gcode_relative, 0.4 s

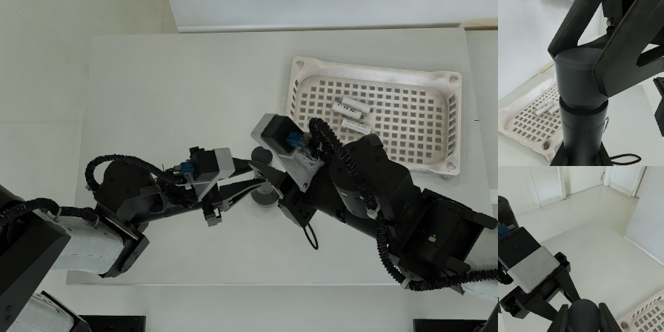R 226 18 208, 52 75 -42, 83 -56 2, 26. L 229 26 131, 27 -96 -6, -96 -27 -3, 21. Camera 1 4 853, 31 5 -95, 1 -100 -5

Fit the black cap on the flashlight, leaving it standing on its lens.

T1 G91 G1 X0.2 Y-1.0 Z-2.4 A-0.1 B0.1 C0.0 S45.5
T2 G91 G1 X0.0 Y0.0 Z0.0 A0.0 B0.0 C0.0 S0.0
